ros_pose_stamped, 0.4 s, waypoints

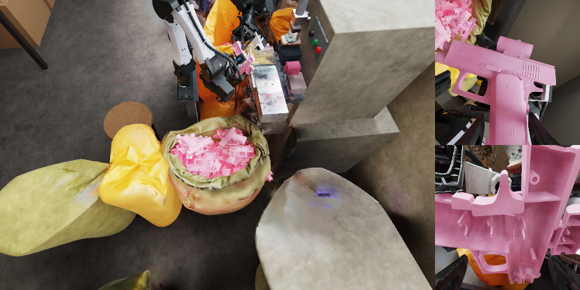R 234 -203 67, 70 65 -30, 50 -74 -44, 90. L 241 -176 134, -32 -90 -30, 47 -43 77, 46. Camera 91 -946 811, 3 45 -89, 100 -8 0
right_pose: {position: {x: 0.2340, y: -0.2031, z: 0.0667}, orientation: {x: -0.799, y: -0.108, z: -0.483, w: 0.343}}
right_gripper: {position: 0.0904}
left_pose: {position: {x: 0.2411, y: -0.1756, z: 0.1338}, orientation: {x: 0.799, y: 0.114, z: -0.277, w: 0.522}}
left_gripper: {position: 0.0464}

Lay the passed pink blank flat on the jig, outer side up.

right_pose: {position: {x: 0.2046, y: -0.2386, z: 0.0604}, orientation: {x: -0.820, y: -0.076, z: -0.465, w: 0.325}}
right_gripper: {position: 0.0914}
left_pose: {position: {x: 0.2574, y: -0.1658, z: 0.1364}, orientation: {x: 0.816, y: 0.053, z: -0.230, w: 0.527}}
left_gripper: {position: 0.0180}
